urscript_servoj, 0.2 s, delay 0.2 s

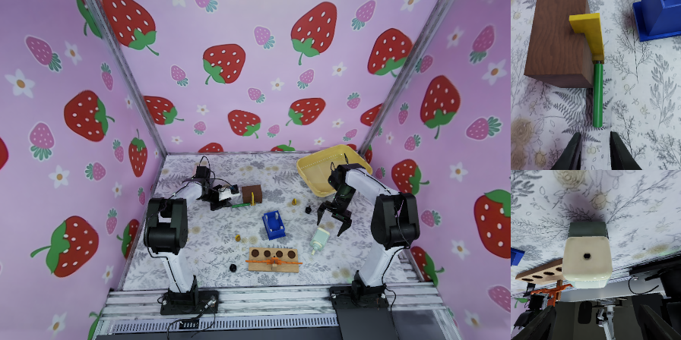R joints 6 107 81 -92 -19 36, 226 -227 120, -48 29 -83, -57 -82 4, 77. L joints -5 108 70 -36 34 76, 383 181 70, 19 -58 -79, -98 -13 -14, 26. Camera -128 76 911, 64 -2 -77, -3 -100 0
servoj([0.0997, 1.8639, 1.4058, -1.6073, -0.3334, 0.6367]) # right
rq_move(36) # right
servoj([-0.0851, 1.8862, 1.2233, -0.6199, 0.5927, 1.3241]) # left
rq_move(182) # left

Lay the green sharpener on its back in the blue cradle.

servoj([0.1015, 1.8568, 1.4056, -1.5781, -0.3308, 0.6399]) # right
rq_move(34) # right
rq_move(181) # left
